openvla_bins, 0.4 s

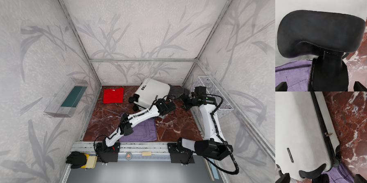R 347 89 733, -32 12 94, 52 85 7, 82. L 166 181 771, 2 23 97, 92 39 -11, 83. Camera 892, -1 -64 -77

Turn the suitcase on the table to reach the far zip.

128 128 128 128 128 128 230 128 133 136 126 127 128 223
